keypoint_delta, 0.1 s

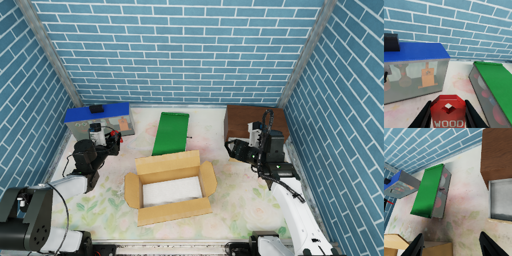R 172 651 452, -47 53 71, 82 56 13, 65. L -309 706 542, 21 19 96, 96 -20 -18, 39. Camera 875, 2 77 64, 100 -2 0

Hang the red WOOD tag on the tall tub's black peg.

R513500513522526511540517489 L483509510419506517493488496
